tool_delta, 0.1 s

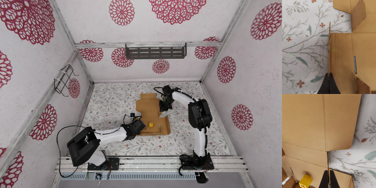R 149 842 505, -33 94 -4, 94 33 1, 5. L -72 849 365, 1 81 59, 100 -1 0, 2. Camera 891, -2 78 63, 100 2 0

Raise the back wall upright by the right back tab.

R500499499500500500495 L500500500500500500498
